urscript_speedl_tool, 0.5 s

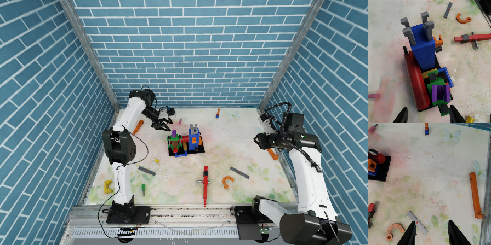R 354 601 399, -14 79 59, 97 0 24, 37. L -83 641 511, 69 71 -10, -17 3 -98, 47. Camera 861, 0 77 64, 100 1 0

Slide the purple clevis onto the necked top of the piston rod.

speedl(in_tool([0.000, 0.000, 0.000, 0.00, 0.00, 0.00]), a=5) # right
rq_move(155) # right
speedl(in_tool([-0.010, 0.000, 0.035, 0.02, 0.01, -0.01]), a=5) # left
rq_move(131) # left
